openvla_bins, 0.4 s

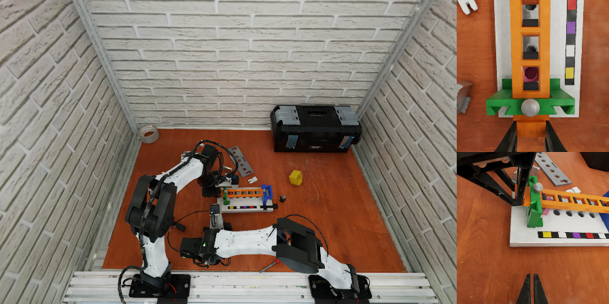R -21 267 856, 15 -28 95, 98 -10 -19, 3. L -42 170 928, 33 58 74, 3 78 -62, 26. Camera 895, 1 -62 -78

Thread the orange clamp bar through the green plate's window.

128 128 128 128 128 128 7 131 128 128 128 128 128 66
